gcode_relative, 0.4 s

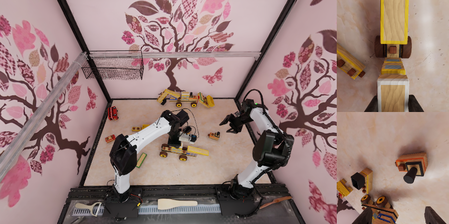R 344 -309 149, 17 45 -87, -56 -69 -46, 58. L 235 3 151, -5 -20 -98, -98 19 1, 31. Camera -123 63 887, 63 -1 -77, -2 -100 0

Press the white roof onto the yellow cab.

T1 G91 G1 X0.9 Y5.1 Z-1.0 A-5.0 B-5.0 C14.8 S59.2
T2 G91 G1 X1.5 Y1.7 Z-1.0 A0.1 B0.2 C0.3 S17.0
